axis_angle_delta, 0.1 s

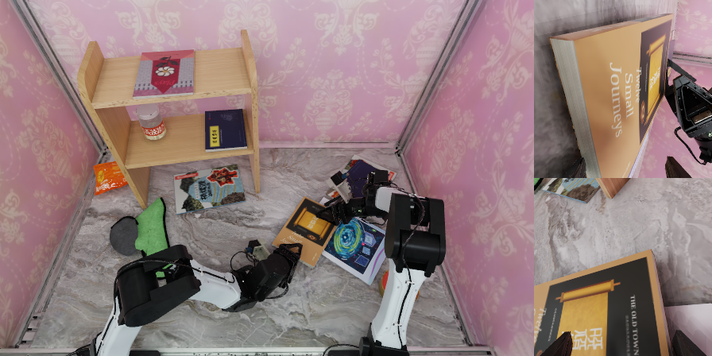R 426 -238 44, 28 79 -54, 74 -54 -40, 67. L 278 -140 38, 70 -58 -42, 36 -22 91, 57. Camera -121 -53 877, 63 0 -78, 0 -100 0

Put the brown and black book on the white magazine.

right position: -1.4 0.2 -1.2; rotation: 0.21 0.98 0.01 6.1; gripper: 6.6
left position: 0.0 1.3 -2.2; rotation: 0.94 0.34 0.00 4.2; gripper: 5.8
